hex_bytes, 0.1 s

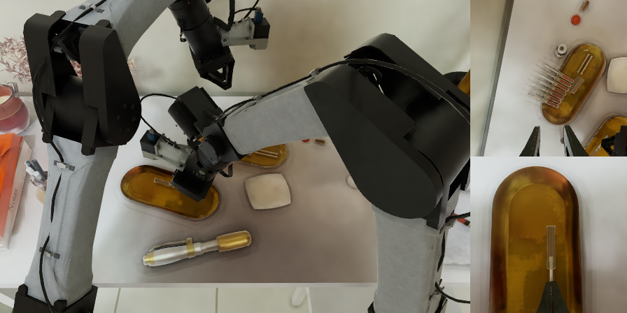R -104 551 365, -47 87 16, 33 1 94, 2. L -20 415 526, 33 94 7, 25 -1 -97, 25. Camera 573, 0 78 62, 100 0 0

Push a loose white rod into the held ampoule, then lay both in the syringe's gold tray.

8077FE7FD800800800C61800800800800800800B78
